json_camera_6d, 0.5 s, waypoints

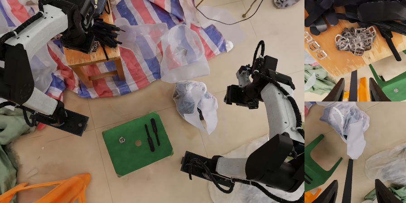R 317 -3 825, -9 21 97, 99 15 6, 58. L -267 -202 816, -9 19 98, 96 27 3, 38. Camera 1239, 9 -20 -98
{"right": {"position": [0.317, -0.003, 0.825], "rotation": [0.138, -0.965, 0.221, 0.986, 0.155, 0.058], "gripper": 0.058}, "left": {"position": [-0.267, -0.202, 0.816], "rotation": [0.260, -0.943, 0.207, 0.962, 0.273, 0.034], "gripper": 0.038}}

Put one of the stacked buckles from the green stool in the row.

{"right": {"position": [0.317, -0.003, 0.826], "rotation": [0.138, -0.965, 0.223, 0.986, 0.154, 0.058], "gripper": 0.058}, "left": {"position": [-0.204, -0.115, 0.805], "rotation": [0.728, -0.652, 0.213, 0.678, 0.730, -0.082], "gripper": 0.039}}
